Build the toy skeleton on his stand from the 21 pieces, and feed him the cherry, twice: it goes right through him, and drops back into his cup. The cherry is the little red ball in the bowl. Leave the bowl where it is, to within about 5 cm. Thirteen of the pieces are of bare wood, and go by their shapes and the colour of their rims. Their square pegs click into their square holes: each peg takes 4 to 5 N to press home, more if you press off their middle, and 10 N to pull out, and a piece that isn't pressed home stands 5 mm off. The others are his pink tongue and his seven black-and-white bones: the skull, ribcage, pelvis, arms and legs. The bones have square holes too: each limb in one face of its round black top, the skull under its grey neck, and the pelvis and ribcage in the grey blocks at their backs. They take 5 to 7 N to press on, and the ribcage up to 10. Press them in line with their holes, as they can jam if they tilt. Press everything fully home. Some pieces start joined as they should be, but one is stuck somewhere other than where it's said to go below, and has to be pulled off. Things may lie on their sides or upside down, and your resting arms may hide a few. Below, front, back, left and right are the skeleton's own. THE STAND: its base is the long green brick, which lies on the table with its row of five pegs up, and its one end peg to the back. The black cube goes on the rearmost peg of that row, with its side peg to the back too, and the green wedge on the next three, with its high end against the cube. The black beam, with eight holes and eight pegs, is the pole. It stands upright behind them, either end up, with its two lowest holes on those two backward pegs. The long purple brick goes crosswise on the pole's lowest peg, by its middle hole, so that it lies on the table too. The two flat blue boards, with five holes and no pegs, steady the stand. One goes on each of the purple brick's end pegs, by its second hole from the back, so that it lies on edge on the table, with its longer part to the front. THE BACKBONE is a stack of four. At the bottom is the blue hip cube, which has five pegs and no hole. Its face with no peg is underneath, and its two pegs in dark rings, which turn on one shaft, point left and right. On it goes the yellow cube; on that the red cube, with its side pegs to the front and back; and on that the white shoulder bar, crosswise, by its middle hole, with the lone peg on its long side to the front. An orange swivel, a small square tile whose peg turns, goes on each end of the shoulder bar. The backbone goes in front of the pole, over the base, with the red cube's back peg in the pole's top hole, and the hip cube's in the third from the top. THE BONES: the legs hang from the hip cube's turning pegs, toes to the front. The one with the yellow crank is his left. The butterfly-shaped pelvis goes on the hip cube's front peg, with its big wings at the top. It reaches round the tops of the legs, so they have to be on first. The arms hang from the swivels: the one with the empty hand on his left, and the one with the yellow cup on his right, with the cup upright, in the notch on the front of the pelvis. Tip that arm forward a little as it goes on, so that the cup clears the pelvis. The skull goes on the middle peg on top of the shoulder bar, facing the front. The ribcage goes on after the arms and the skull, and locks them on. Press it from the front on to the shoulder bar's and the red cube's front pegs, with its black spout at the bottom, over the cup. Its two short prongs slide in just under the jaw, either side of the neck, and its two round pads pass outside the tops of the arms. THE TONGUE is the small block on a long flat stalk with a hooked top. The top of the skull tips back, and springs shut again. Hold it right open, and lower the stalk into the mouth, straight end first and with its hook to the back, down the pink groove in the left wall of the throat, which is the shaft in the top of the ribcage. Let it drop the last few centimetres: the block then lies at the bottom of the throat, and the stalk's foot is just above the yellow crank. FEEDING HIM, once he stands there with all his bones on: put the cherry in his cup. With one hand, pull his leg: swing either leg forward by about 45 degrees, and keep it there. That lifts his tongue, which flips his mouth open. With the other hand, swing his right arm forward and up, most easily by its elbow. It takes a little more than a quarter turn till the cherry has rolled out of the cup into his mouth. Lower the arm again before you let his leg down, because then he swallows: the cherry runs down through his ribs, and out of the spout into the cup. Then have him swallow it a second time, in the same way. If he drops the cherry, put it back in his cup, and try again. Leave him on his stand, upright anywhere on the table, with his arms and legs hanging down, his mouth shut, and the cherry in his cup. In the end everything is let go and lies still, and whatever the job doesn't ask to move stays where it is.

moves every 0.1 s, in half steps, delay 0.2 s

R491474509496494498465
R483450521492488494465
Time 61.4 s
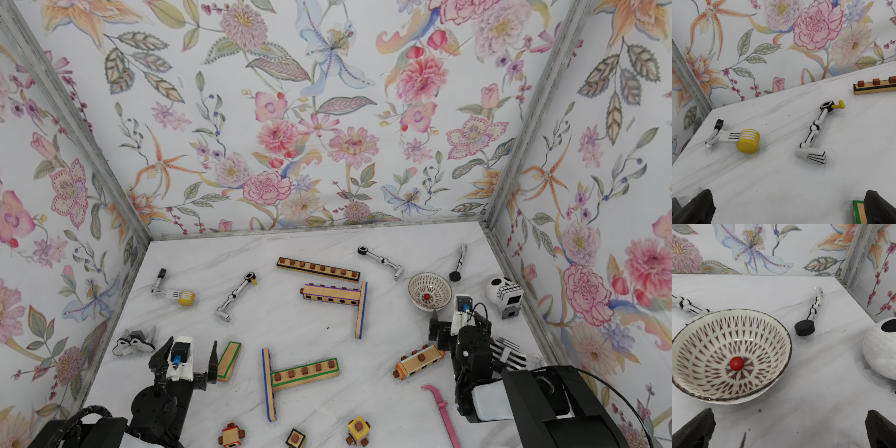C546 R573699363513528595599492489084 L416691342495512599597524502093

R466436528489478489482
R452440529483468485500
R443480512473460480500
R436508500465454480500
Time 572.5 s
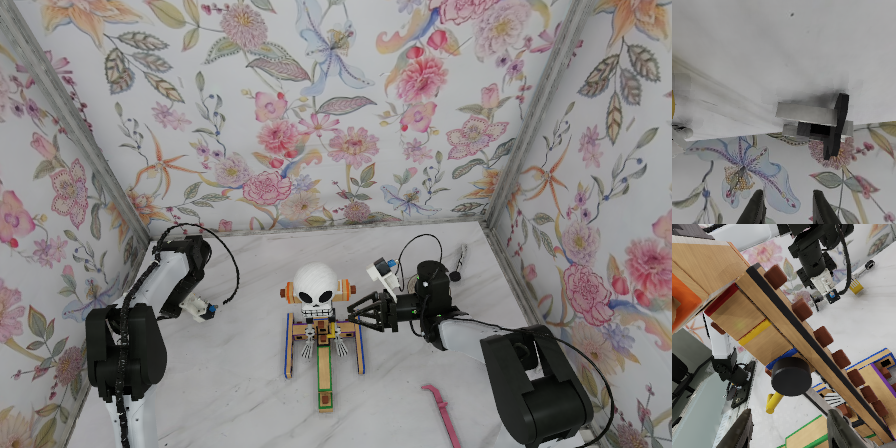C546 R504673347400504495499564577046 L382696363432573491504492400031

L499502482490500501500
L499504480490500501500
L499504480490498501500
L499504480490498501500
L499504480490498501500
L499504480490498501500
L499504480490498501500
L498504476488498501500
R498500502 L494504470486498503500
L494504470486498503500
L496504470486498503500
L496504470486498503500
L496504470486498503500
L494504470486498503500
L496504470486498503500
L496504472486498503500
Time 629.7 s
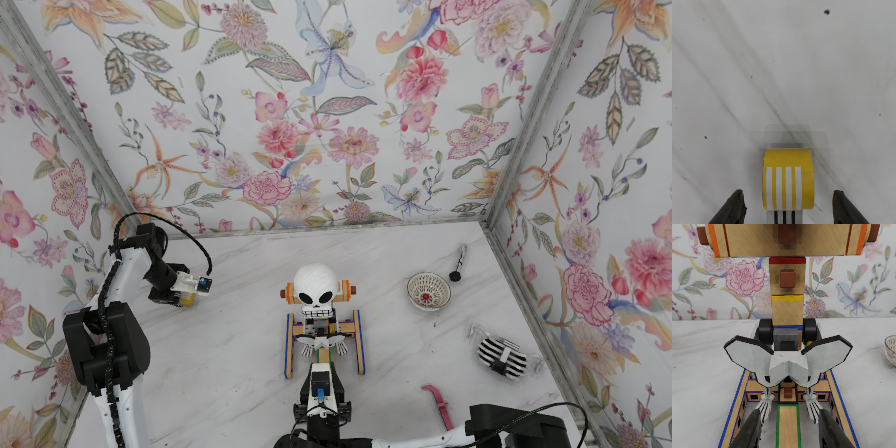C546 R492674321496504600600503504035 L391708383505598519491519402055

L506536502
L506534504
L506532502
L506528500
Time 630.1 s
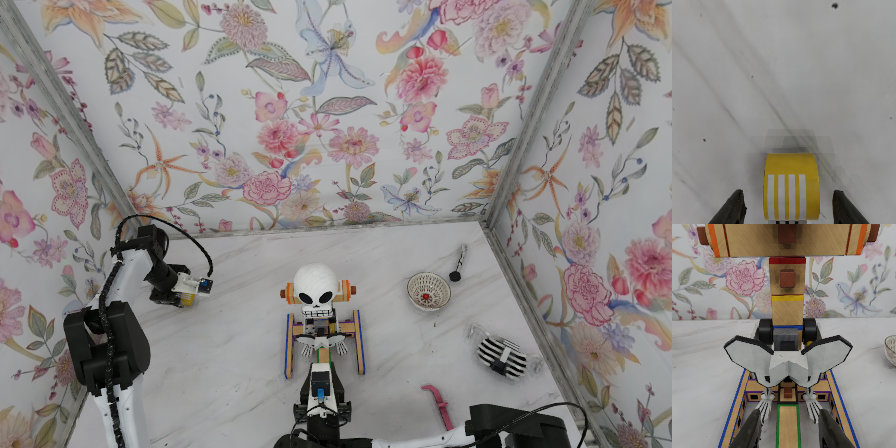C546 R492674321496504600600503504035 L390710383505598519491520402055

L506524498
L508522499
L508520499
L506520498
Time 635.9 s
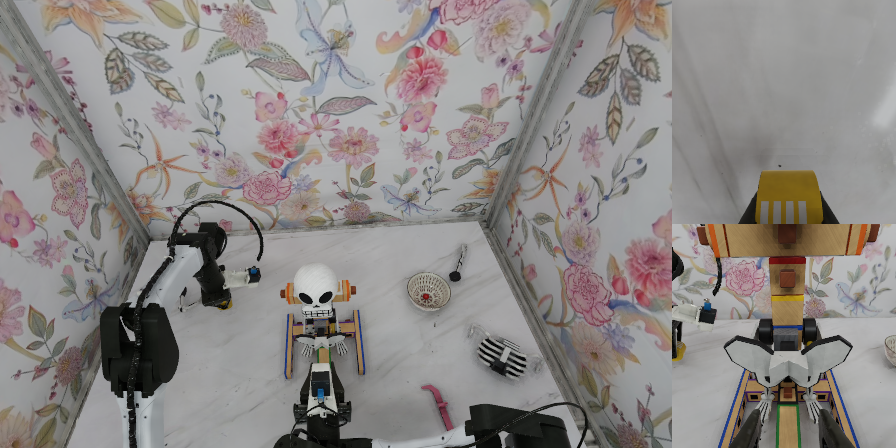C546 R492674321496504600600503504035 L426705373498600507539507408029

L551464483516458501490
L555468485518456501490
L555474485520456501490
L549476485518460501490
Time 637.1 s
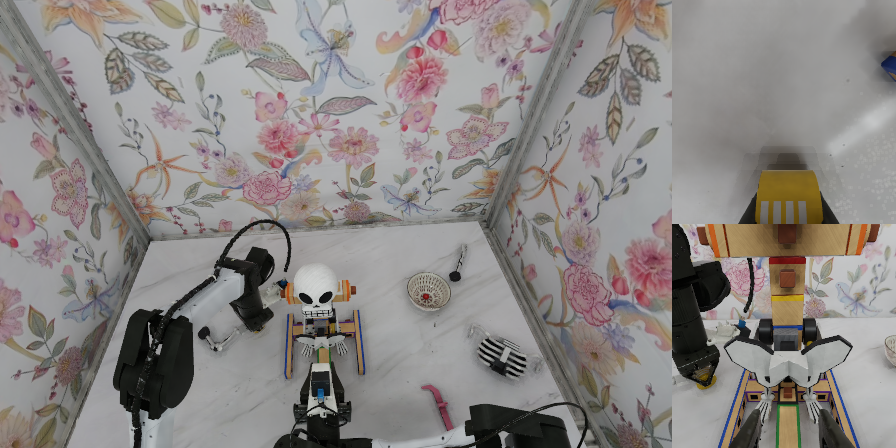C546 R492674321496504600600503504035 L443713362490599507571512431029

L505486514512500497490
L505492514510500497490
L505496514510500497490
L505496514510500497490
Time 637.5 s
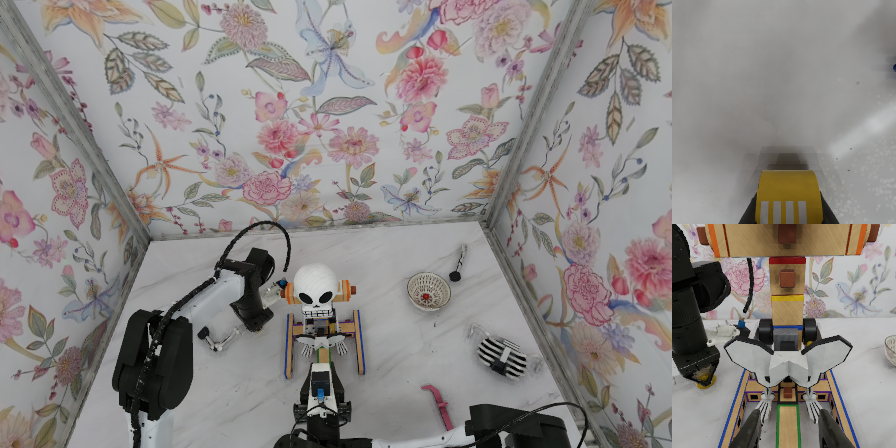C546 R492674321496504600600503504035 L443714362489599509571514431029

L507496514510500497490
L507494514508500497490
L507494514508500497490
L505496514508500497490
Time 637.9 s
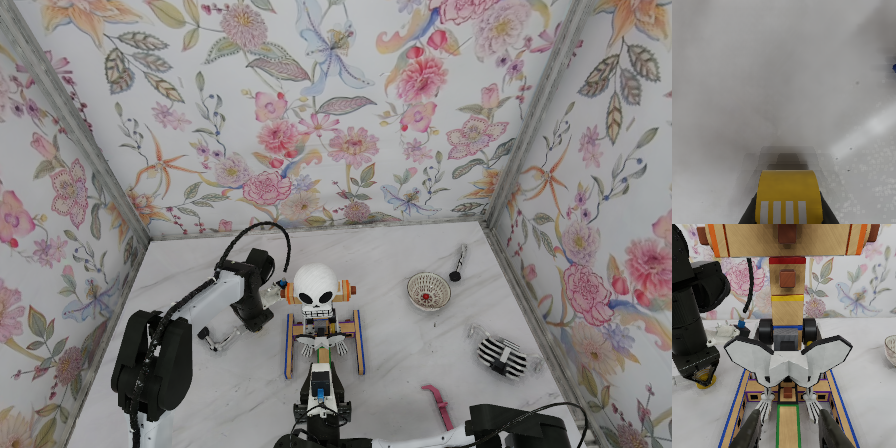C546 R492674321496504600600503504035 L443714362489599510571514431029

L505496514508500497490
L505494514508500497490
L507496514508500497490
L507494514508500497490
L507496514508500497490
L505496514508500497490
L507496514508500497490
L507496514508500497490
L509494519512500497490
L510492525514500495490
L512492527516500495490
L514490531518502493490
L514490531518502493490
L514490531516502493490
L510492525512502495490
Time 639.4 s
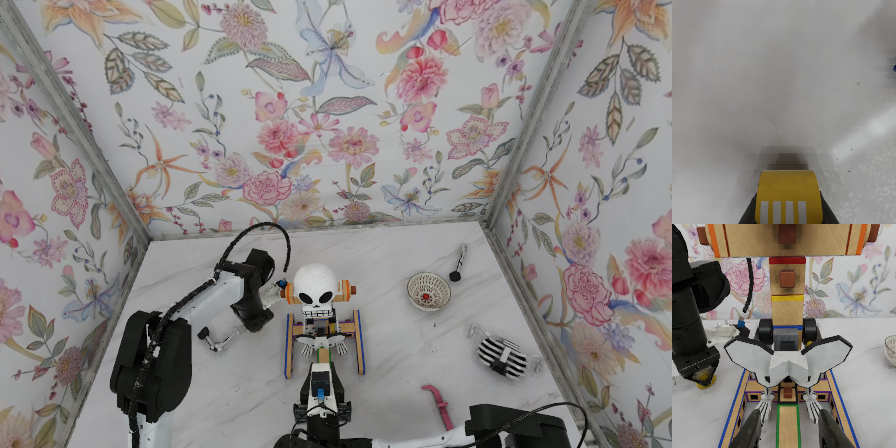C546 R492674321496504600600503504035 L443713362489599511571516432029

L507494518508500497490
L503496508502502498490
L504496506
L504496506
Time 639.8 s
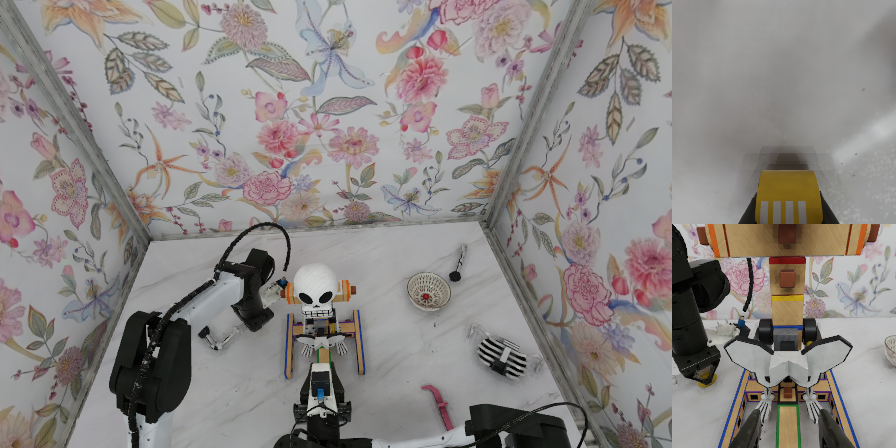C546 R492674321496504600600503504035 L443713363489599513572517432029

L506496506
L506496506
L506496506
L506496506
L504496506
L504496506
L506496506
L506496506
L506496506
L504496506
L506496506
L506496506
R514484501494496494507 L502498504500500498516
R528468502489494489507 L498500500500500500516
R544444507483494489500 L500500500500500500514
R553428513480496495500
R549442513482498493500
R569448524479502489500 L502468496
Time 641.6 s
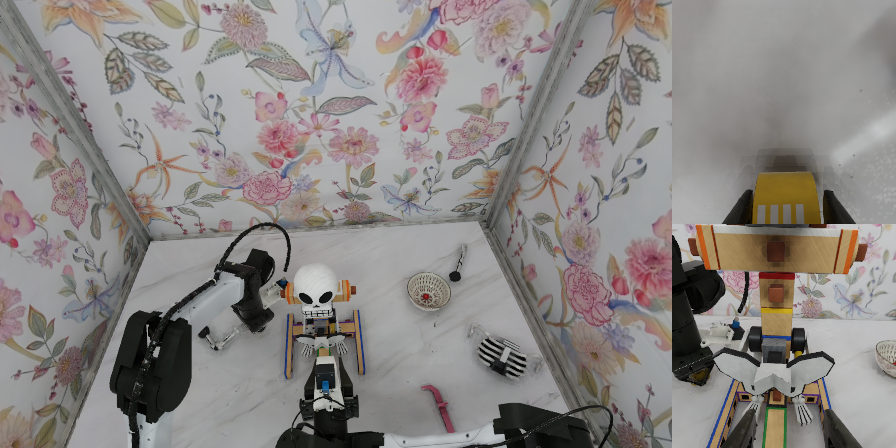C546 R498664323495510599600500505041 L443714363490599512572516432043

R584444535475508484500 L504440492
R590444542475512488500 L499420492500498496500
R586450537475514490500 L494402498504494492500
R578472533475512486500 L488392497507492490500
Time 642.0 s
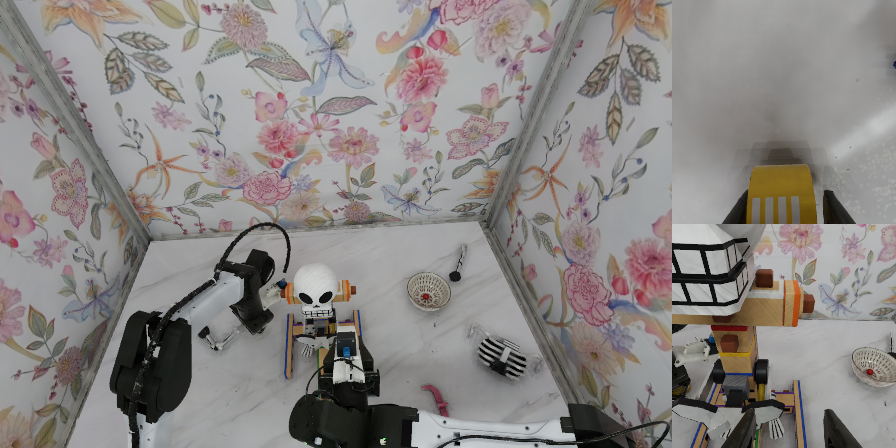C546 R509654329502518598600498498041 L443712362489599509572514432043

R555490521479506487500 L490406495507494490500
R557494526477510489500 L474418496507488484500
R560488532475512488500 L460432494505484478500
R568482542475518490500 L450438493504480474500
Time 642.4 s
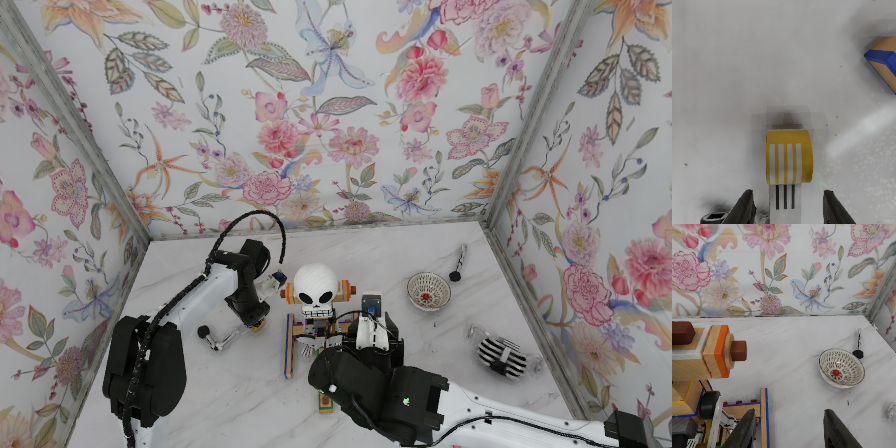C546 R521649336513528595599491489041 L441702361493599509575511435043

R565494546471518488500 L446444491506478472500
R561512548465518484500 L451454485504478470500
R551518543467514486500 L463462484504480470500
R549522543465512488500 L465464488508480470500
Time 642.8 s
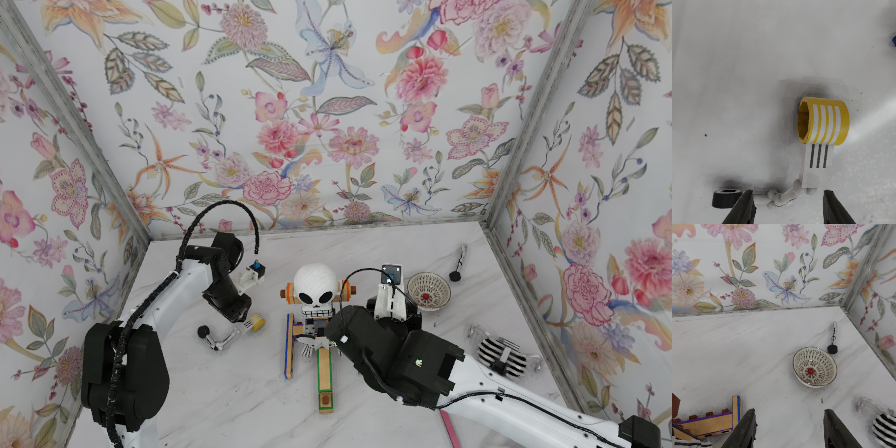C546 R531646344526536590597487477041 L432699360502600509583503445043

R549524545463510490500 L465466490510480469500
R545522547464510492500 L466466494514480471500
R543528549464508494500 L468464500516480471500
R541536547462504494500 L470466502518482471500
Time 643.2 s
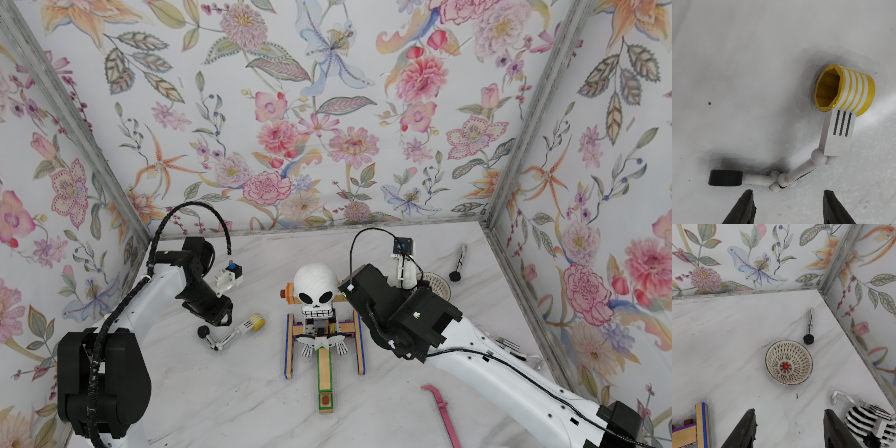C546 R540648353538547579592478469041 L424698357514599508589491456043

R543538551460504496500 L470468504520482471500
R543542553460502498500 L470470502520482471500
R541544553462500500500 L472470504522482471500
R539548549462498502500 L472470506524482473500
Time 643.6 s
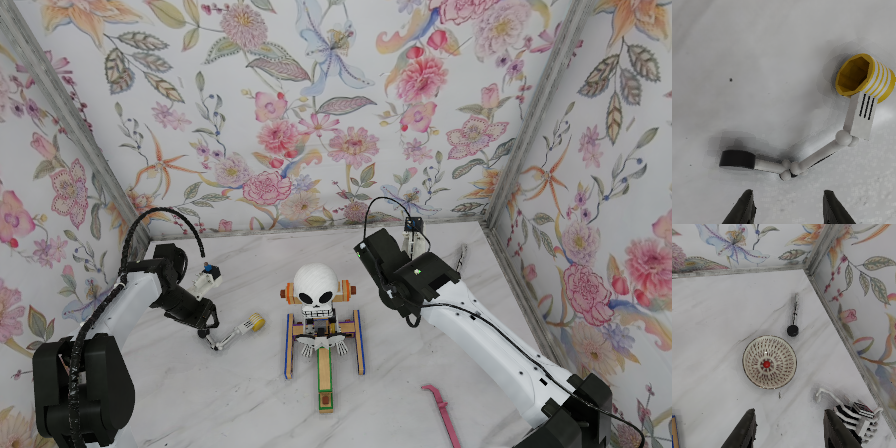C546 R548652364545559567589470466042 L417699355524596512593481467043

R524536532470494502500 L483468509521488479500
R522538533472492504500 L483470509523488479500
R526540536470490506500 L481472509525488478500
R533546548467490508500 L474478502526484476500
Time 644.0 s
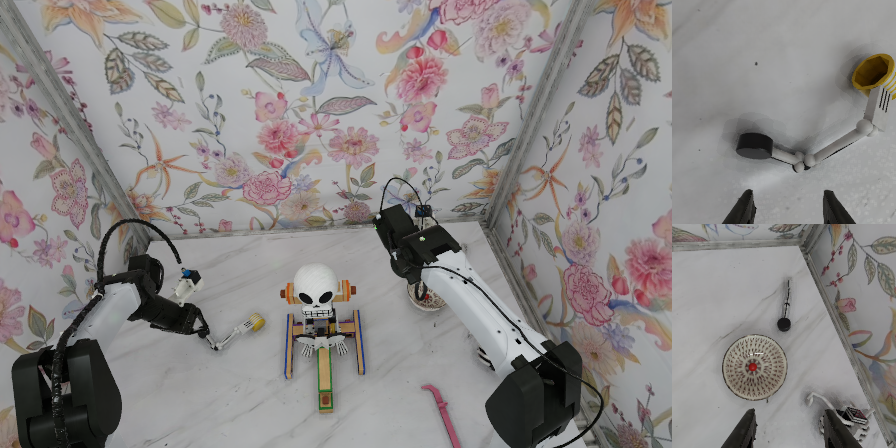C546 R556659372547569556588465470042 L412700353533592520593471477043

R528540536472492506500 L477474509523486481500
R522546531472488506500 L483478513525488484500
R522550531471484508500 L487484515527490484500
R526554540469482510500 L485492511527488482500
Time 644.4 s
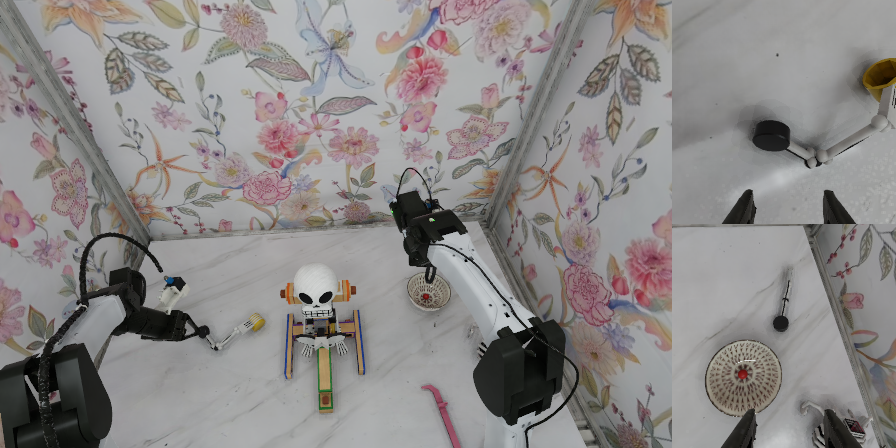C546 R563665379546575547589463474042 L408702352539589526592465484043

R524546530473484508500 L485486515525490486500
R522552527473482508500 L493482522525494490500
R518554527473478510500 L502478526522498493500
R524562536471474512500 L504484524520500495500
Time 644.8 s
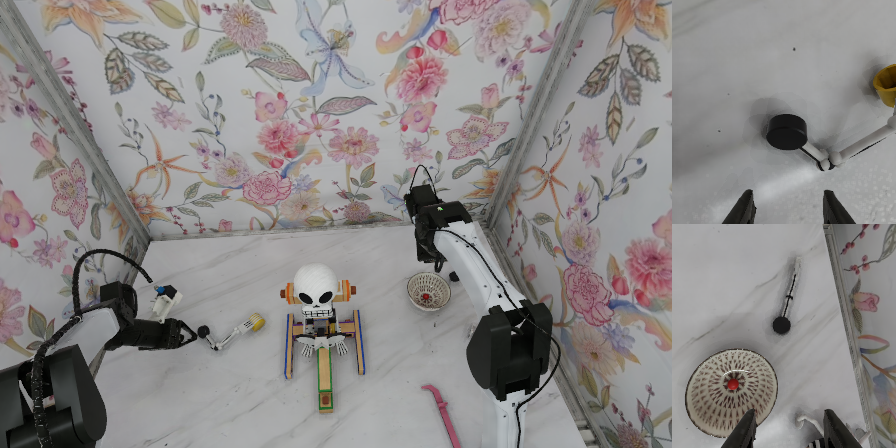C546 R569672386542582539591462482042 L406706350543584532590459489043

R518552525475478510500 L503482520516500497500
R521558519475476510500 L503478518516502497500
R515560519473474512500 L503476516514502497500
R518566525473470512500 L503478514512502497500
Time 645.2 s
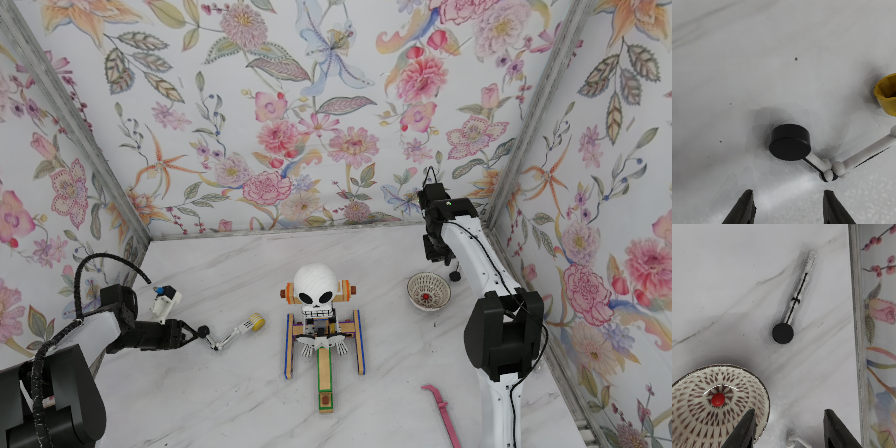C546 R575681392536587533593464493042 L406707352543583535590458489043

R511556517477476511500 L503478512512502497500
R512556505477476511500 L503478510512502497500
R506548502479476511500 L503478510510502497500
R504542506483478511500 L503478510510502499500
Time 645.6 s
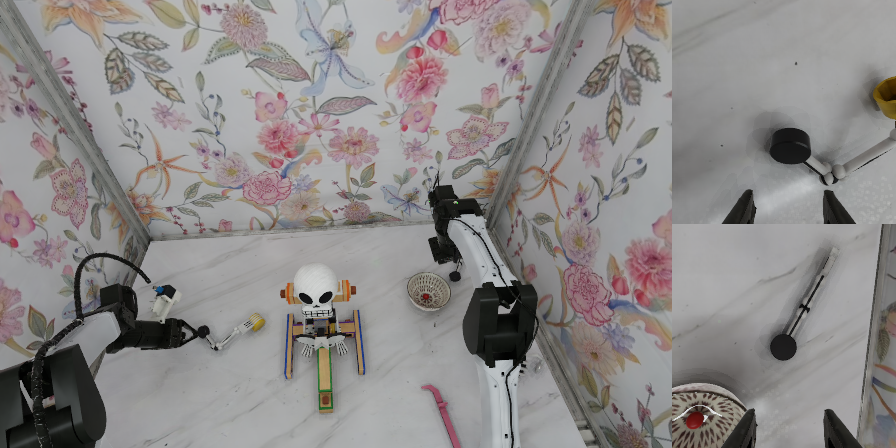C546 R579690396530592527594467506042 L406707352543583536590458488043

R504544504483480511500 L503476510510502499500
R502538498483484509500 L503476510510502499500
R498532498485484509500 L503476510512502499500
R496524496488486507500 L503476510512502499500
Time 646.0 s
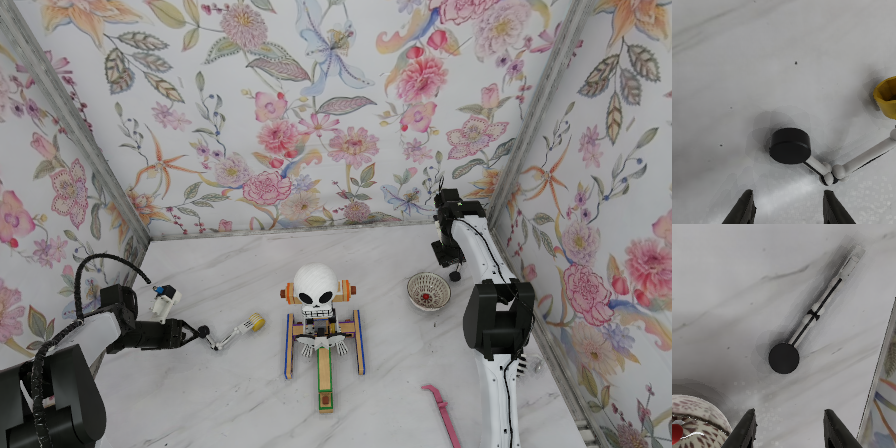C546 R582696398526594523594470515042 L406707352543583536590458489043

R496524494490488507500 L503476510512502499500
R497518492492492507500 L501474512512504499500
R497520492492492507500 L501474512512504499500
R496524494490492507500 L501476512510502499500
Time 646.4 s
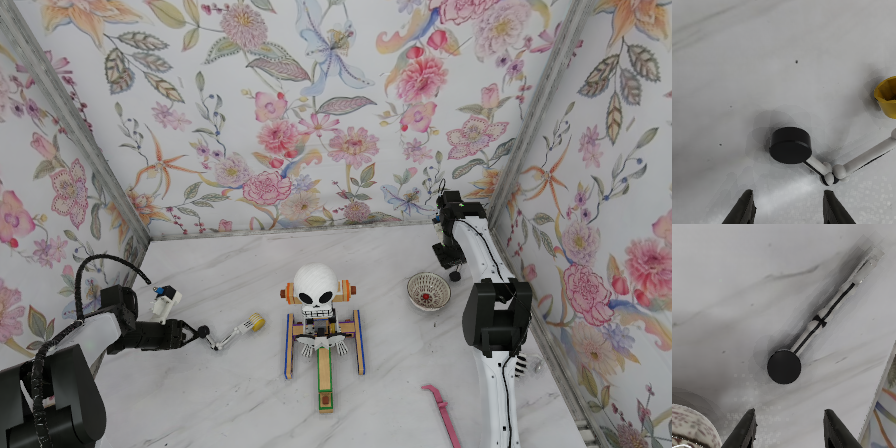C546 R583699399524595522594471521042 L406708352544582536590457489043

R496528494490492507500 L501476510510502499500
R494526494490492507500 L501476510510502499500
R493516490492494507500 L501476510510502501500
R493508492494496508500 L499476510510502501500
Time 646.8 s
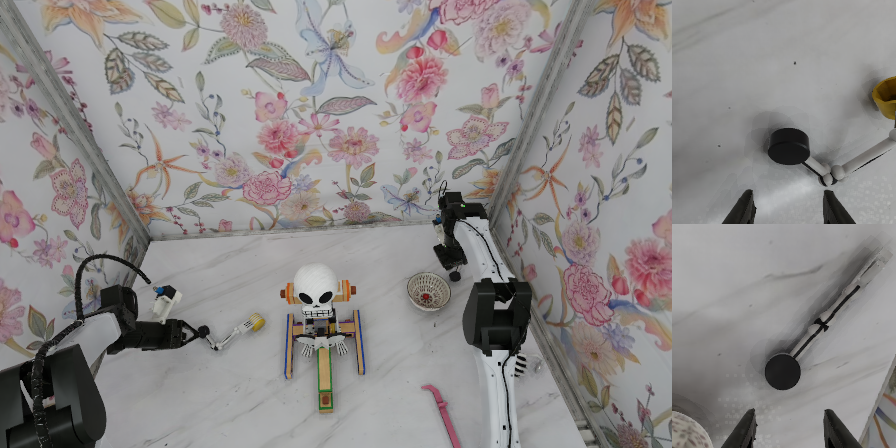C546 R584701399523595520593472523042 L407707352544582536590457489043

R491506491496496506500 L499476510510502501500
R493506492496496506500 L499476510510502501500
R493508492494496506500 L499476510510502501500
R493508492494496506500 L499476510510502501500
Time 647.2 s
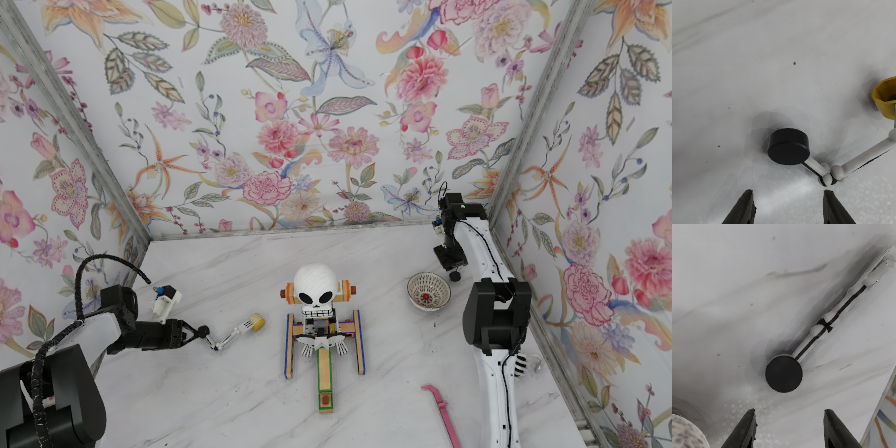C546 R584701399523595520593473524042 L407707352544582536590457489043

R493508492496498506500 L499478510510502501500
R493508492494498506500 L500484508508502500500
R493508492494498506500 L500492506
R493508492494498506500 L500496504
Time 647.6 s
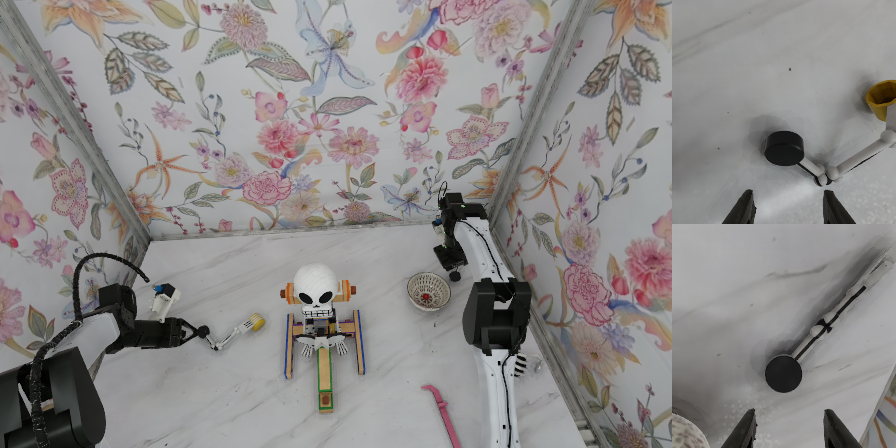C546 R584701399523595520593473524042 L407705353544581539590458487043

R491510489494498506500 L500496504
R493510490494498506500 L500496504
R493508492496498506500 L500496504
R493508492496498506500 L498496504
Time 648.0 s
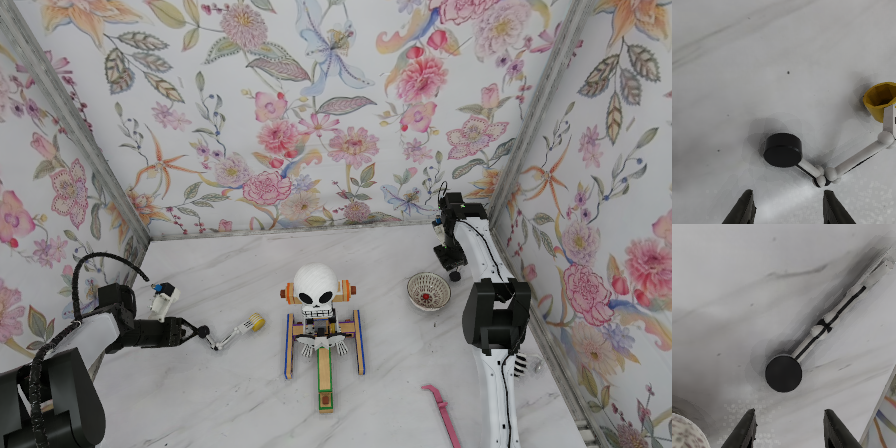C546 R584701399523595520593473524042 L407705353544581539590458487043

R495508492496498506500 L498496504
R495508492496498504500 L500496504
R495508492496498504500 L498498504
R495508492496498504500 L498498504
R495508492496498504500 L498498504
R496518494496498504500 L502506506502502498500
R498526494494498504500 L503512508
R500532496494500504500 L505518510504500498500
R500530496494500504500 L506520506
R500532496494500504500 L508526502
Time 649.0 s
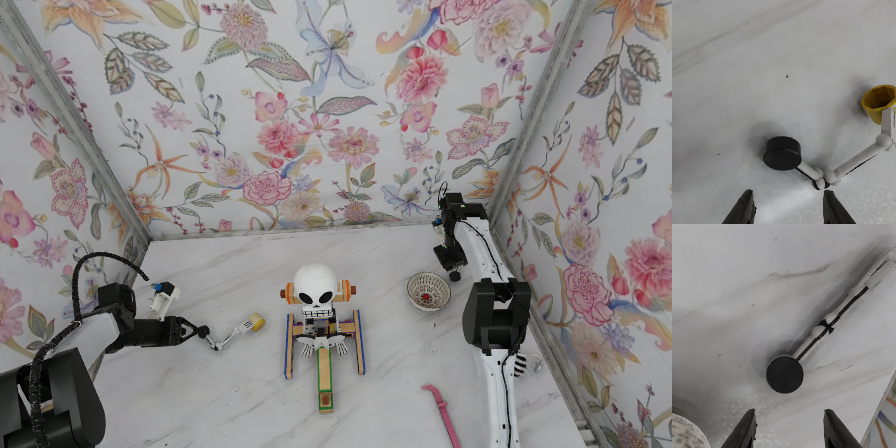C546 R584702399522596519593473524042 L407704354544580541590458485043

R500528498 L508530502
R500528500 L510532503498498496500
R500530500 L510536503496498494500
R498530498 L512536501494500494500
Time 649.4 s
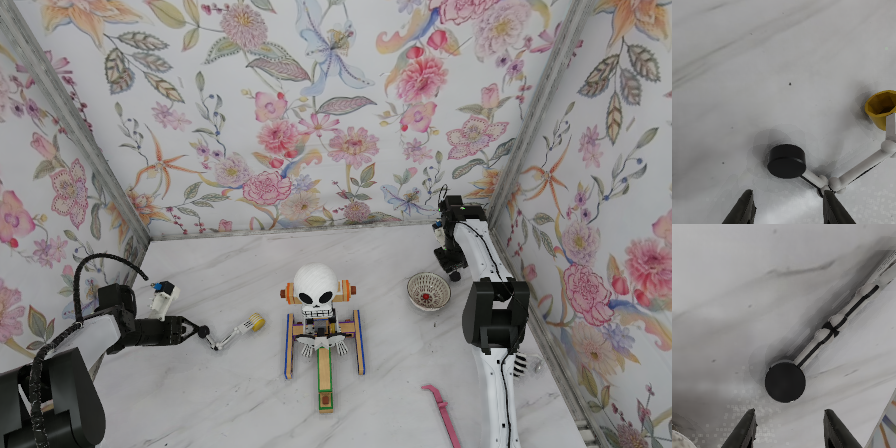C546 R584704400522596518593474524042 L406705356543579544590459485043

R496528494 L510530501494500494500
R497524492494498504500 L510526497494500496500
R495522492494498504500 L510524497494500496500
R495522492494498504500 L510524495494500496500
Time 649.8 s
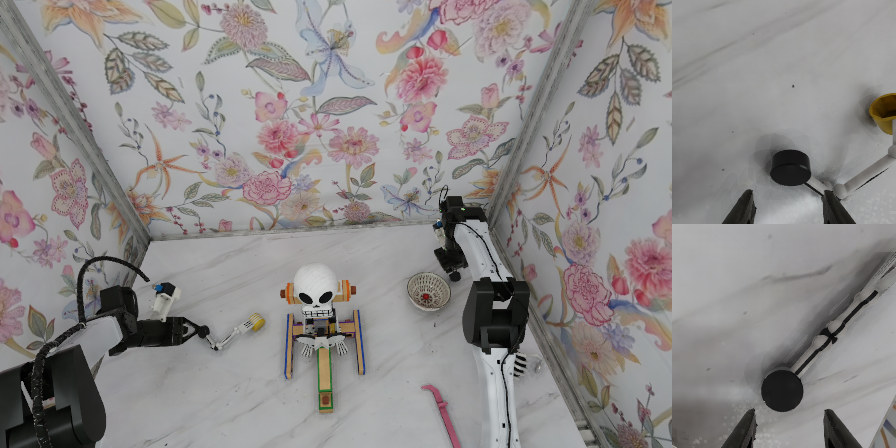C546 R585706400522596519593473524042 L406707356544578545590458485043

R495520492494498504500 L510524495494500496500
R495520492496498504500 L510524493492500496500
R495518492 L508522493492500496500
R495518492 L508522495492500498500
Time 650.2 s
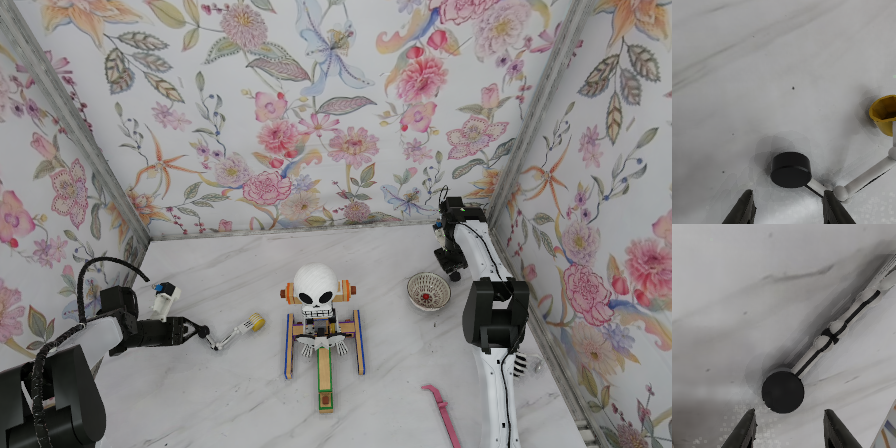C546 R585706400522596519593474524042 L407707356544578545590458485043

R496508494 L508522495492500498500
R496506496 L508522493492500498500
R494506494 L508522493492500498500
R494506494 L508522493492500498500
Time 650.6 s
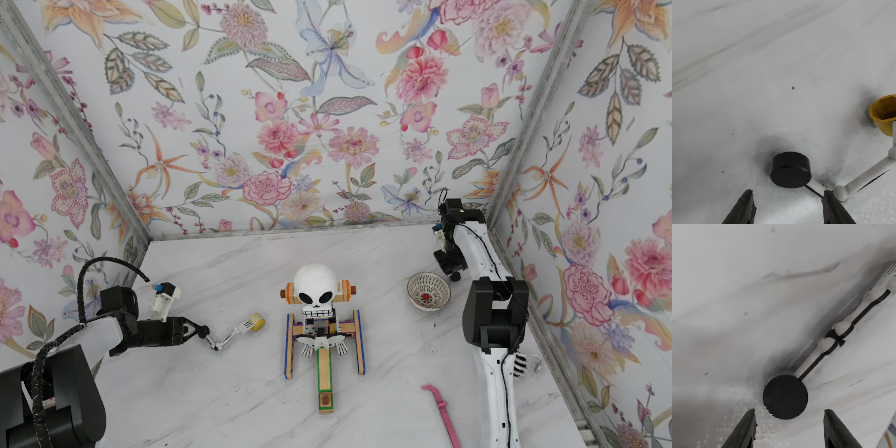C546 R585707400522596518593474524042 L407707356544578545589458485043

R494506494 L508522495492500498500
R494506494 L508522495492500498500
R494506494 L506522494494500498500
R494506494 L504520494494500498500
R496506494 L504520494494500498500
R496504496 L504518494494500498500
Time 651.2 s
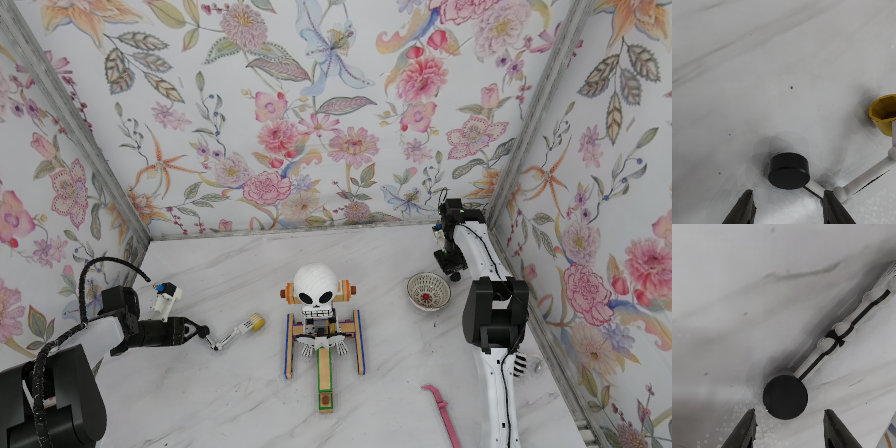C546 R585708400522596518593474524042 L407708356544578544589458485043

R498498498 L504518494494500498500
L504518494494500498500
L504520494494500498500
R500496498 L504520494494500498500
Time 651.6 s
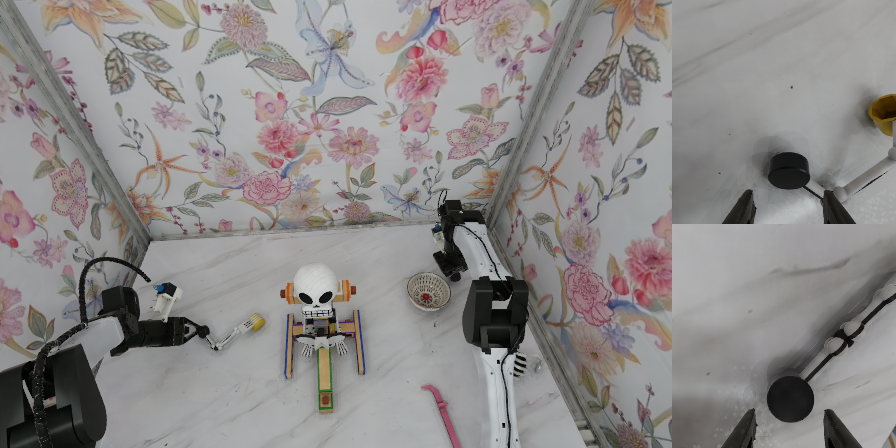C546 R584709399521596517594475525042 L407708356544578544589458485043

R500496500 L504516494
R500494500 L504512496
R500490502 L504510496
R500490502 L502510496
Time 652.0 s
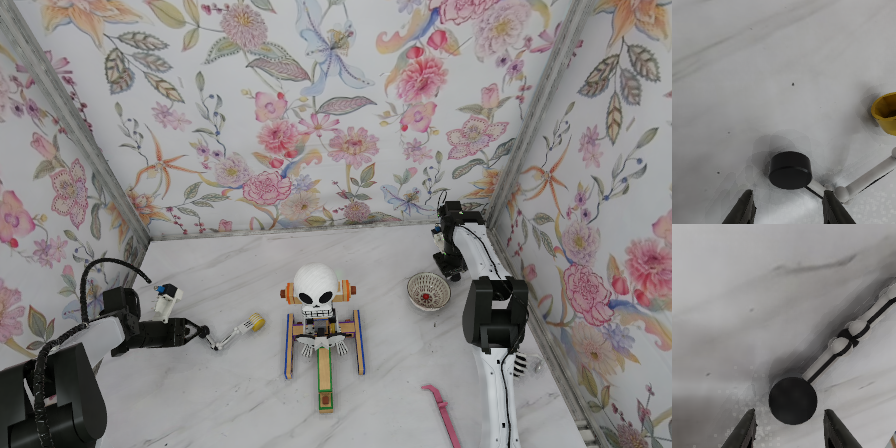C546 R584709399521596516594475525042 L407709356545578544589457485043

R500490500 L504512496
R500490502 L504510496
R500490502 L504510496
R500492502 L504510496
R500490502 L504510496
R500490502 L502510496
R500490502 L502510496
R500490502 L502508498
R500490502 L502506498
R500490502 L502506498
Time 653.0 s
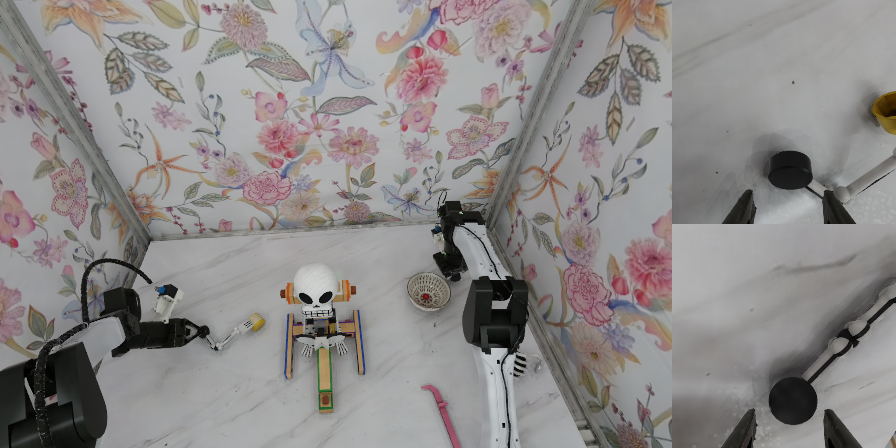C546 R584709399521596516594475525042 L408709356545578543589457486043

R500492502 L500506498
R500492500 L500506498
R500492502 L500504500
R502492500 L500504500
R500492502 L500504500
R500492502 L500504500
R500492500 L500504500
R500492502
R500492502
R500492502
R500492502
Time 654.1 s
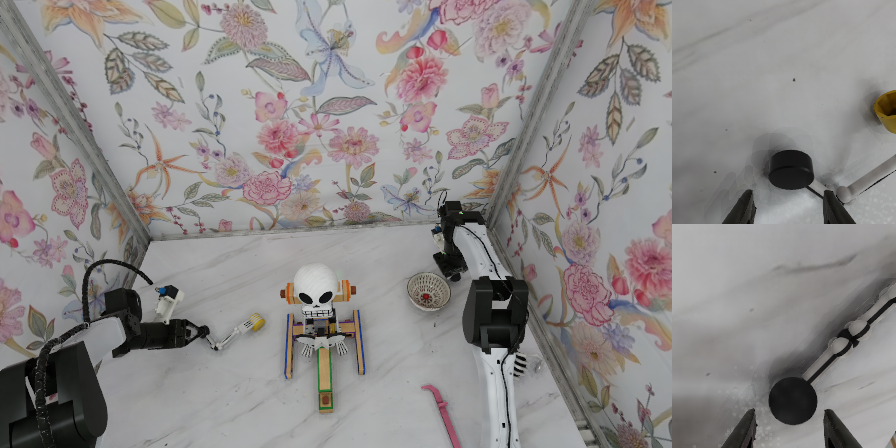C546 R584709399521596516594475525042 L408710355545578542589456486044

R500492502
R500492502
R500492500
R500492500
R500492502
R500492502
R500492502
R500492502
R500492502
R500492500
R500492500
R500492500
R500492500
R500492500
R500492500
R500492500
R500492500
R500492500
R500492500
R500492500
R500492500
R500492500
R500492500
R500494500
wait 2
R500504498
R500504500
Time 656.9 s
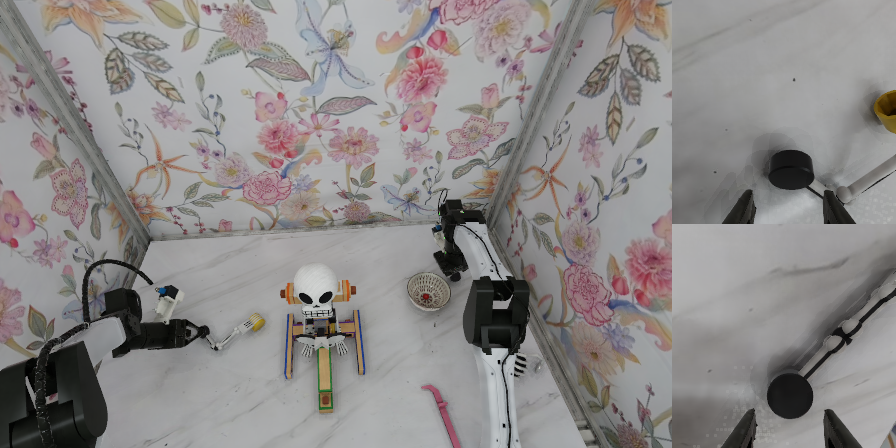C546 R584708399521596517594475525042 L408710355545578542589456486044

R502512500498502500500 L506504504
R504518502 L510508507
R504522502 L511512509
R506528502496502500500 L511514509
R504528504 L506512504
R504532504 L504514504
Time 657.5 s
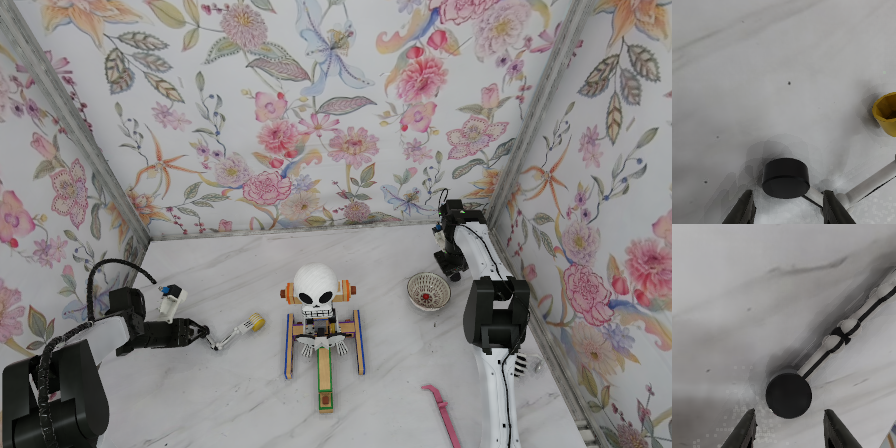C546 R585708399521596518594475524042 L410711357546578542589456485044

R504540504 L504518502
R504546500494502500500 L504518500
R504546502494502500500 L502514498
R502546500494502500500 L500512494
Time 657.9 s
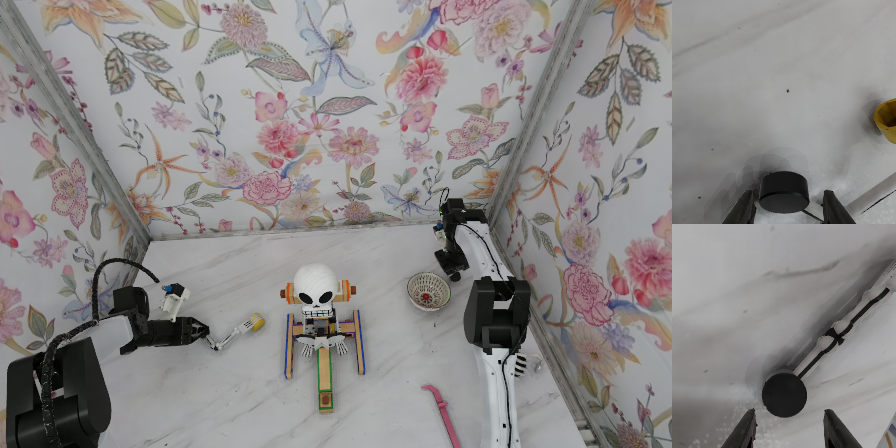C546 R585707400521596519594475524042 L411712358546578543588456485044

R500546498492502500500 L498512494
R500546498492502500500 L499512492
R500546498492500500500 L499512492
R500546498492500500500 L500512492
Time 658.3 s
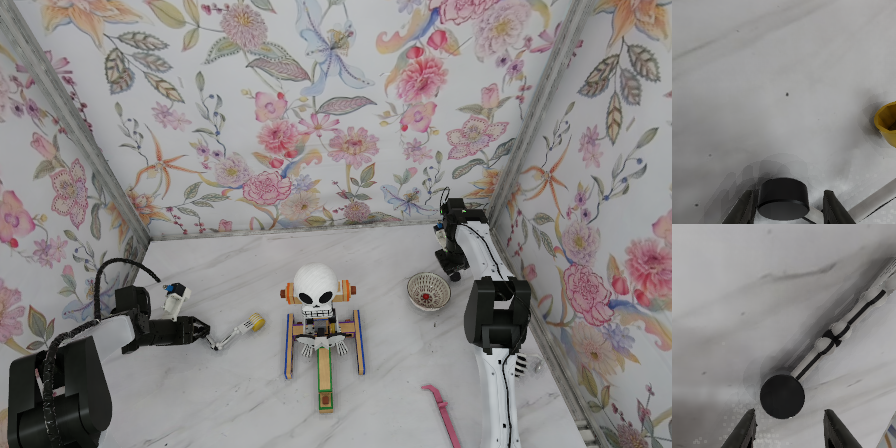C546 R585707400521596519594475524042 L411712359546577543588456485044

R500546498492500500500 L500512492
R500546498492502500500 L500512492
R500546498492500500500 L499512490
R500542498494500500500 L499512490
R500532500 L499510492
R500532500 L498508494
R500530496 L498508494
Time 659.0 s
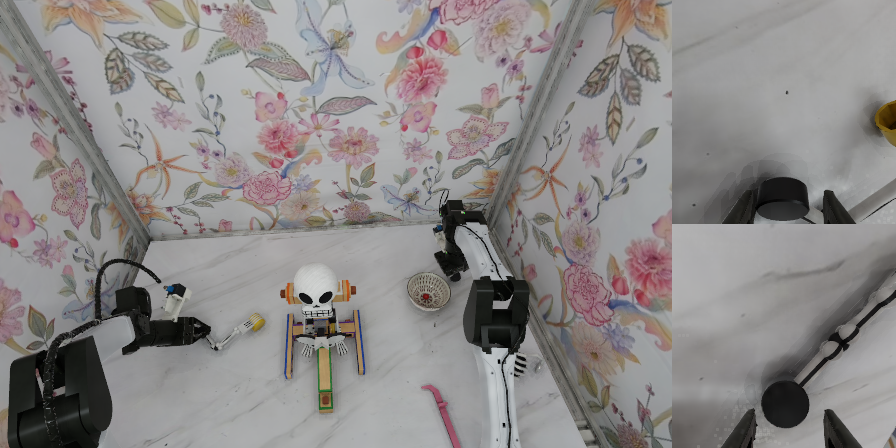C546 R585709400521596518594475524042 L411712358546578543588456485044

R500530496494502500500 L498508494
R500532494494502500500 L498508494
R500530494494502500500 L498508494
R500530494494500500500 L498506494
R500530494494500500500 L498504498
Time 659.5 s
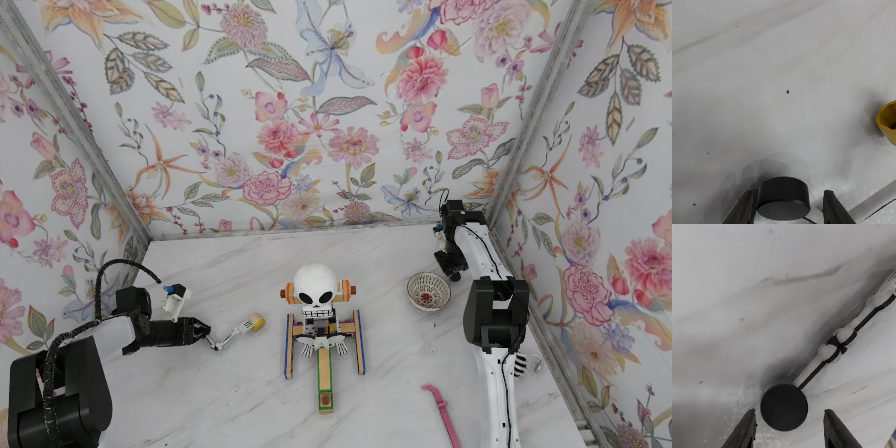C546 R585709401521596519594475524042 L411713358546578543589456486044

R500530494494500500500
R500530494494502500500
R500530494494502500500
R500528494494502500500
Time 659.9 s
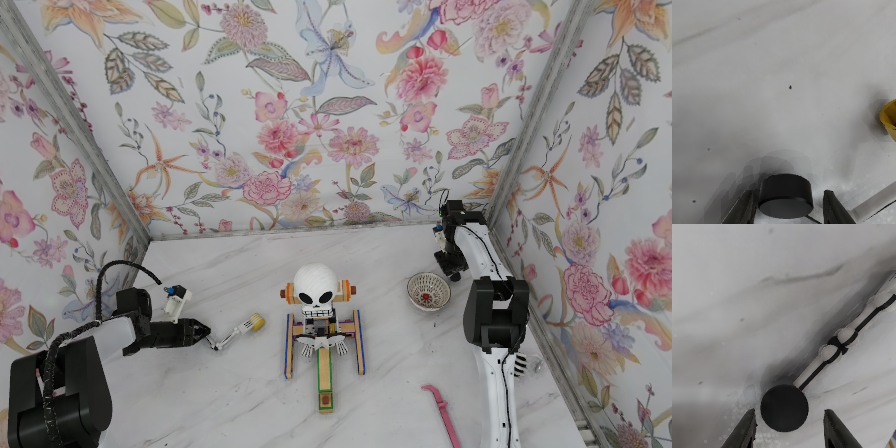C546 R585710401521596519594475524042 L411713358545578542589456486044

R500528494494500500500
R500528494494500500500
R500528494494500500500
R500526496494502500500
R500526496
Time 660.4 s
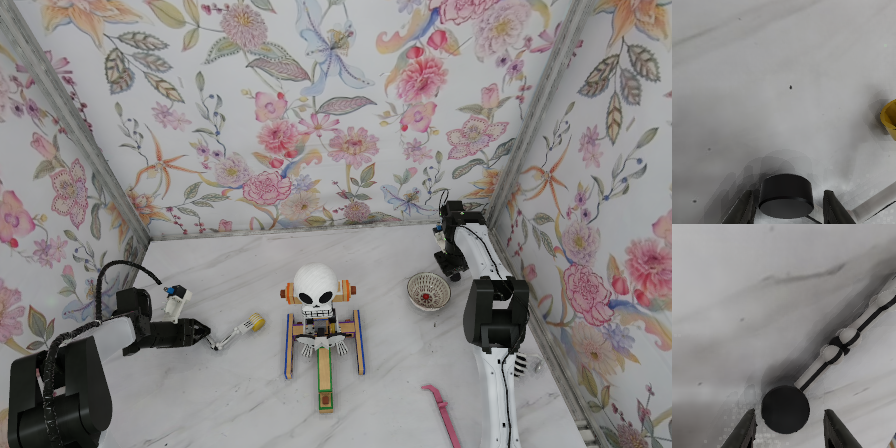C546 R585710401521596518594475524042 L411713358545578542589456486044

R500522496
R500516496
R500510498
R500510498
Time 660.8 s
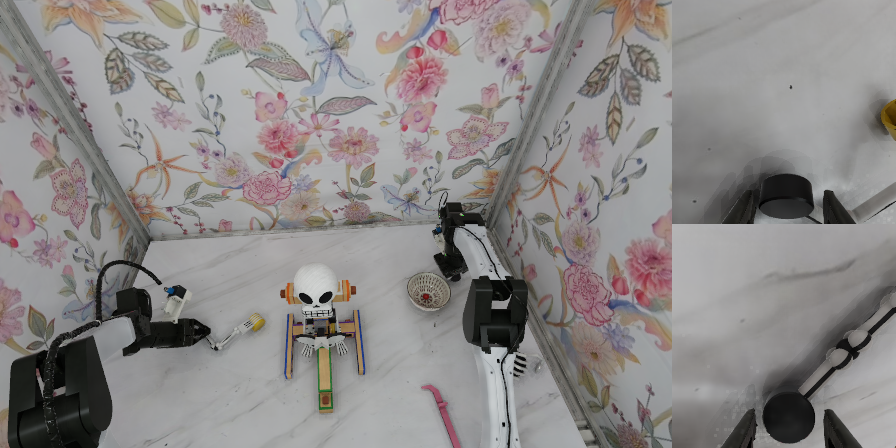C546 R585712400521596517594475524042 L411713358545578542589456486044

R500510498
R500510498
R500510498
R500510498
R500508498
R500508498
R500508498
R500508498
R500508498
R500508498
R500508498
R500504500
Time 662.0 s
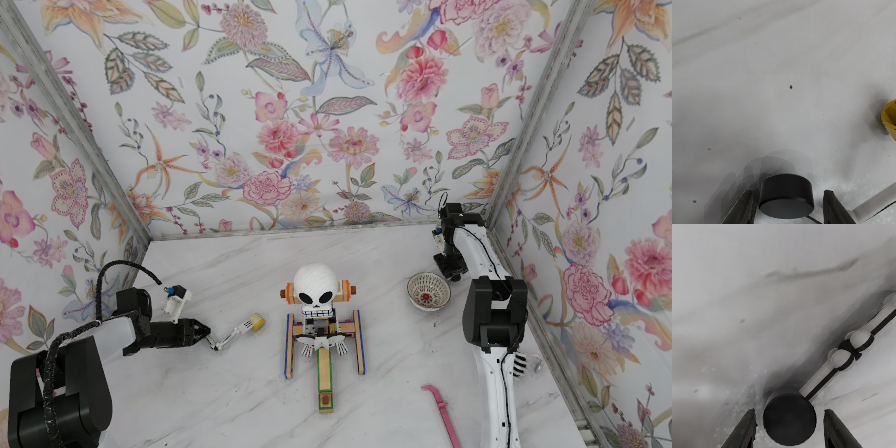C546 R585712400521596517594475524042 L411713358545578542589456486044

hold
hold
R500496500
hold
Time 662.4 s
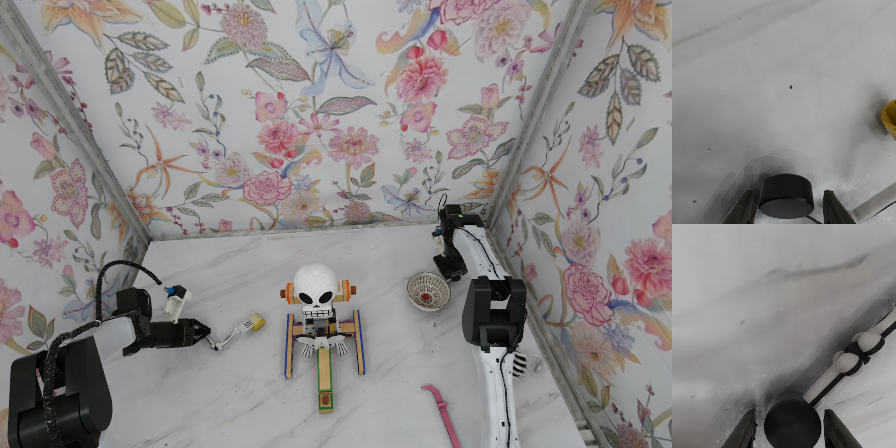C546 R585713400521596516594475525042 L411713358545578542589456486044

R500496500500500500460 L500500500500502500460
R500496500500500500460 L500500500500502500460
R500496502500500500470 L500498500500502500470
R500496502502500500470 L500498500500502500470
R500496502502500500470 L500498500500502500470
